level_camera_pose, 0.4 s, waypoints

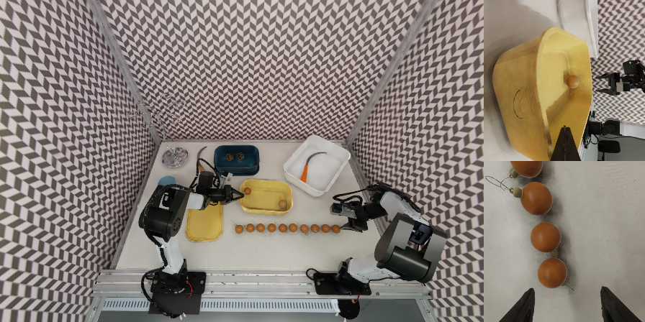R 420 812 326, -38 92 9, 18 -2 98, 58. L -6 806 446, 94 32 15, 34 -92 -17, 0. Camera 882, 0 78 63, 100 0 0
R605703332462592509518498598058 L499701362594532515534408483000

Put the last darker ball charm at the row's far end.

R592692335457590510528502596058 L498704361593535516537408486000
